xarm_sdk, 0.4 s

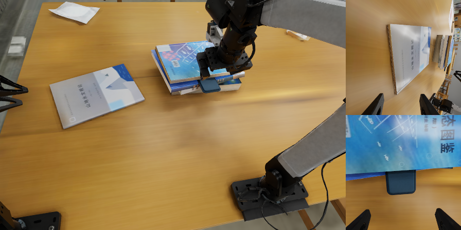R 313 -226 146, 26 -6 -96, 7 -99 8, 90. L 335 325 88, 35 -72 -60, 13 -60 79, 49. Camera -101 24 552, 56 -18 -81, -18 -98 9
right.set_servo_cartesian([313.3, -226.2, 146.5, 175.4, -14.8, 4.9])
right.set_gripper_position(808)
left.set_servo_cartesian([334.8, 325.5, 87.7, 127.5, -6.8, 20.7])
left.set_gripper_position(442)

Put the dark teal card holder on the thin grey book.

right.set_servo_cartesian([306.1, -221.5, 155.7, 179.4, -16.1, 5.3])
right.set_gripper_position(815)
left.set_servo_cartesian([336.0, 333.8, 108.3, 128.0, -9.5, 21.7])
left.set_gripper_position(449)
